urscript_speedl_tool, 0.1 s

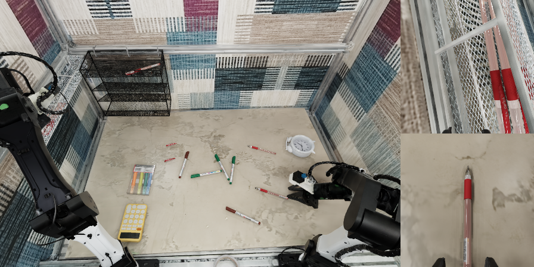R 344 816 361, -69 67 26, 35 0 94, 32. L -515 473 445, -54 66 52, 66 71 -22, 24. Camera 880, -1 78 63, 100 1 0

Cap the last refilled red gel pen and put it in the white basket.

speedl(in_tool([0.000, 0.000, 0.000, 0.00, 0.00, 0.00]), a=5) # right
rq_move(169) # right
speedl(in_tool([0.000, -0.023, -0.046, 0.10, 0.13, -0.11]), a=5) # left
rq_move(191) # left
